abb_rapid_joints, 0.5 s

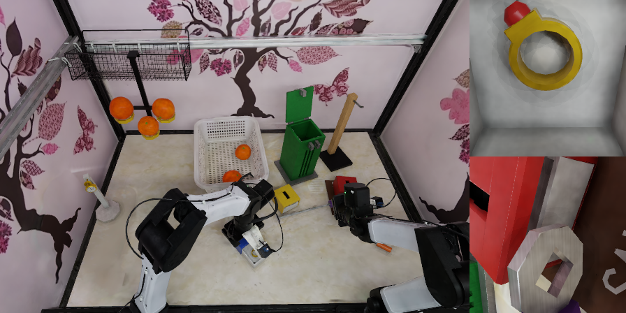R joints 7 84 26 13 9 83, 348 -284 52, 73 -7 -68, -68 -21 -70, 24. L joints -47 112 75 -52 0 97, 241 50 31, 1 1 -100, -60 80 0, 72. Camera -139 77 873, 65 -1 -76, -2 -100 -1
T_ROB_R: MoveAbsJ [7.1,83.6,26.5,13.5,9.4,83.1], vmax, fine, tool0;
T_ROB_R: g_MoveTo 23.9;
T_ROB_L: MoveAbsJ [-46.5,112.3,74.7,-52.2,0.4,96.9], vmax, fine, tool0;
T_ROB_L: g_MoveTo 71.9;

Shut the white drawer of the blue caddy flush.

T_ROB_R: g_MoveTo 0.0;
T_ROB_L: MoveAbsJ [-46.4,111.7,76.2,-54.5,0.8,86.1], vmax, fine, tool0;
T_ROB_L: g_MoveTo 61.4;
